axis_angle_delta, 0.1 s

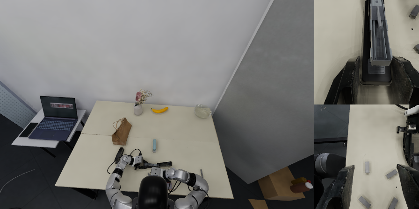R 178 21 124, 1 76 -65, 100 -1 1, 45. L 284 71 12, 1 -86 -51, -100 -1 0, 32. Camera -59 -4 1057, 68 2 -74, 5 -100 2

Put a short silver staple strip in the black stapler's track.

right position: -0.3 1.7 -3.9; rotation: -0.99 0.15 0.01 7.9; gripper: 4.4
left position: -0.3 0.1 -0.2; rotation: 0.50 0.30 -0.81 0.9; gripper: 0.0
